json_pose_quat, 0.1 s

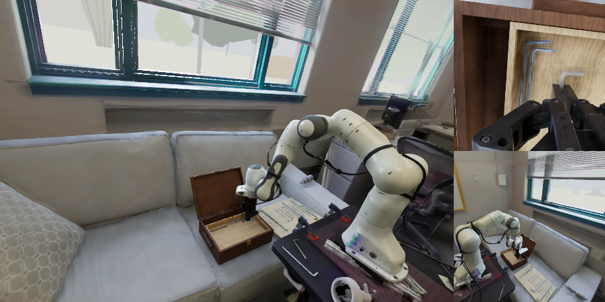R 505 115 97, -10 -4 -99, -99 -5 10, 5. Camera -196 864 991, 73 -53 -43, -52 -84 16
{"arm": {"position": [0.505, 0.115, 0.097], "rotation": [0.046, 0.725, -0.687, -0.022], "gripper": 0.005}}

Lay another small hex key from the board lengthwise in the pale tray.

{"arm": {"position": [0.517, 0.117, 0.080], "rotation": [0.041, 0.734, -0.678, -0.013], "gripper": 0.000}}
